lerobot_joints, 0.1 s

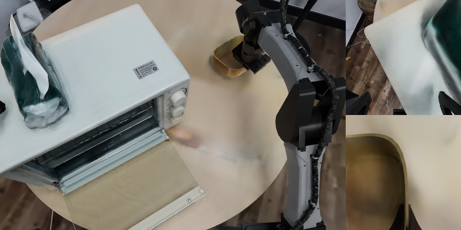R joints 7 141 129 -69 14 61, 515 -288 62, 18 -23 -96, -82 -58 -2, 5. L joints 13 76 97 -84 5 11, 271 356 306, 46 1 -89, 2 -100 0, 93. Camera 58 -3 730, 40 -4 -92, -5 -100 2
{"right_j1.pos": 7.1, "right_j2.pos": 140.9, "right_j3.pos": 128.9, "right_j4.pos": -68.8, "right_j5.pos": 14.3, "right_j6.pos": 60.8, "right_grip.pos": 6, "left_j1.pos": 12.8, "left_j2.pos": 76.4, "left_j3.pos": 97.5, "left_j4.pos": -84.3, "left_j5.pos": 5.4, "left_j6.pos": 10.8, "left_grip.pos": 100}

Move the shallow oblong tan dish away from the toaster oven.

{"right_j1.pos": 1.8, "right_j2.pos": 135.1, "right_j3.pos": 120.9, "right_j4.pos": -58.6, "right_j5.pos": 7.0, "right_j6.pos": 40.3, "right_grip.pos": 0, "left_j1.pos": 12.8, "left_j2.pos": 76.4, "left_j3.pos": 97.5, "left_j4.pos": -84.3, "left_j5.pos": 5.4, "left_j6.pos": 10.8, "left_grip.pos": 100}
